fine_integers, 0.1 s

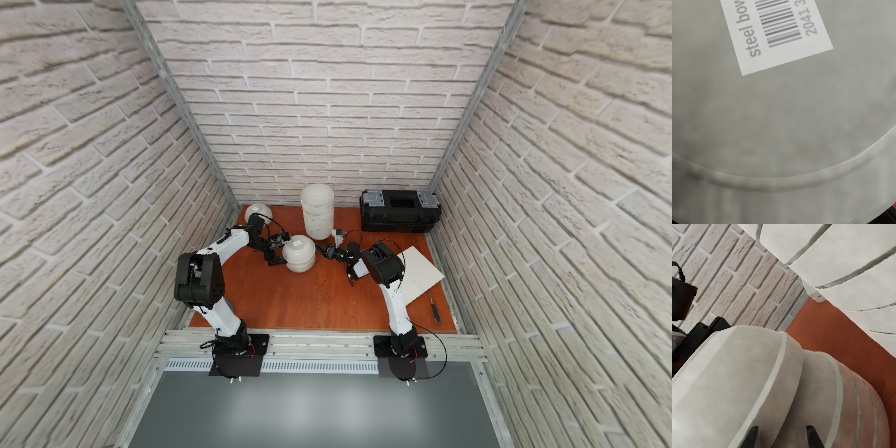R 396 31 95, 37 93 2, 59 -22 -78, 23. L 351 190 99, 13 -59 -80, -96 -27 4, 93. Camera -112 -50 877, 64 0 -77, 1 -100 1
39603,3140,9474,-15955,-2414,-8279,2295,35124,19000,9884,21172,-15783,6702,9333

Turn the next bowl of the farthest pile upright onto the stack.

35300,3619,18295,-14194,-3680,-5805,2382,34588,13542,20207,18760,-15319,9891,9339
